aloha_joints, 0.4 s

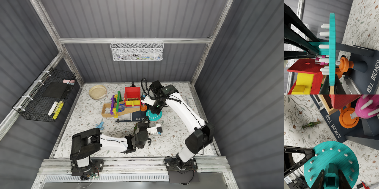R joints 26 93 95 -79 -7 -31, 281 -131 220, 12 23 -97, 86 -50 -1, 22. L joints -75 108 51 46 -60 67, 250 -88 178, 96 -27 -8, -14 -22 -97, 5. Camera -119 -55 894, 63 0 -78, -1 -100 -1
[-1.316, 1.880, 0.896, 0.800, -1.041, 1.169, 0.05, 0.462, 1.617, 1.666, -1.386, -0.127, -0.534, 0.24]

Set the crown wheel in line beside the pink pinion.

[-1.315, 1.877, 0.892, 0.800, -1.039, 1.170, 0.00, 0.462, 1.617, 1.666, -1.385, -0.127, -0.534, 0.40]
